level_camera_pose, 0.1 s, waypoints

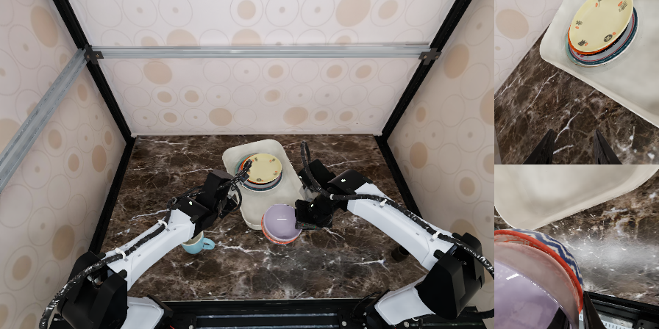R 160 732 354, -31 95 3, 95 31 -4, 13. L -69 720 465, 13 66 74, 69 47 -55, 37. Camera 894, 1 78 62, 100 -1 0
R540683339469595503595531496013 L483680366513566574569547445037

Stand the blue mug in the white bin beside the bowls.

R538680344470595501595530497000 L474685358521572566575531442038
